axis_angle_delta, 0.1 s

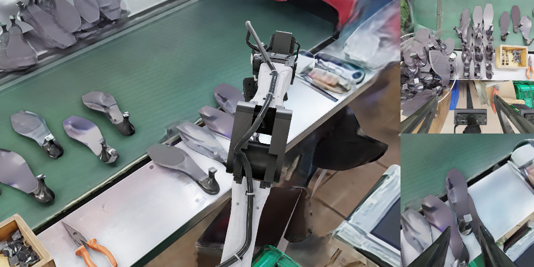R 359 -733 120, 49 -34 -80, -57 -82 0, 46. L 273 272 339, 49 -1 -87, 1 -100 2, 92. Camera -192 16 878, 51 -51 -69, -69 -72 1

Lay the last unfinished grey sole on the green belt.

right position: -0.1 0.1 0.0; rotation: -0.20 0.78 -0.60 0.4; gripper: 4.6
left position: 0.0 0.0 0.0; rotation: -0.10 -0.98 0.15 0.1
